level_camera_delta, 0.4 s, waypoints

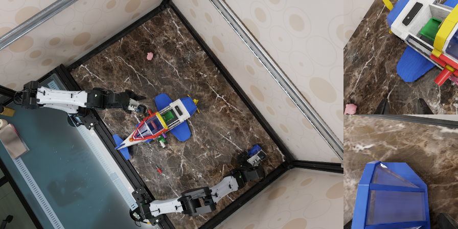R 427 1324 -27, 50 72 49, 70 0 -71, 81. L -141 1166 244, 72 68 17, -24 46 -86, 31. Camera 1346, 0 99 15, 100 0 0

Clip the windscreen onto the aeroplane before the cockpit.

R507507505500501499501 L500500500500500500499
